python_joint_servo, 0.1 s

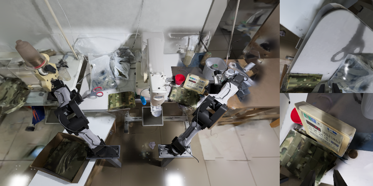R joints -47 109 96 -58 -38 -45, 368 -475 167, 63 23 -74, 13 -97 -19, 29. L joints 36 99 79 -57 21 -89, 327 398 113, 36 -16 -92, 80 56 21, 12. Camera -192 -28 985, 54 1 -84, -1 -100 -3
right.servo_j([-0.826, 1.907, 1.682, -1.005, -0.656, -0.777])
right.gripper.move(0.029)
left.servo_j([0.624, 1.735, 1.375, -0.990, 0.362, -1.559])
left.gripper.move(0.012)

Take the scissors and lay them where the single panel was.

right.servo_j([-0.863, 2.026, 1.740, -0.994, -0.606, -0.909])
right.gripper.move(0.028)
left.servo_j([0.680, 1.878, 1.448, -1.123, 0.391, -1.482])
left.gripper.move(0.000)
